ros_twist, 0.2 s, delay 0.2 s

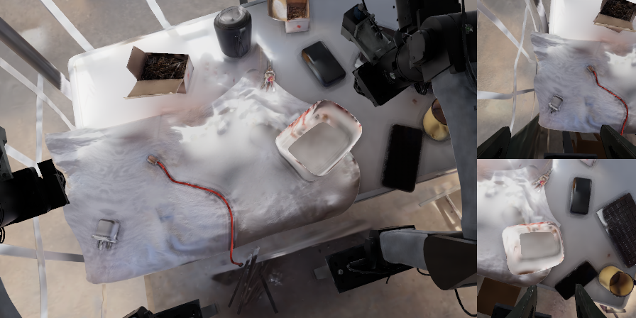R 287 -283 275, 37 5 -93, 30 -95 6, 39. L 268 300 319, 47 3 -88, 2 -100 -2, 92. Camera 22 0 859, 33 -4 -94, -30 -95 -7

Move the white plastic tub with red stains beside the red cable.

right_twist: {linear: {x: 0.028, y: 0.034, z: -0.067}, angular: {x: -0.15, y: 0.14, z: 0.67}}
right_gripper: {position: 0.038}
left_twist: {linear: {x: 0.000, y: 0.000, z: 0.000}, angular: {x: 0.00, y: 0.00, z: 0.00}}
left_gripper: {position: 0.092}
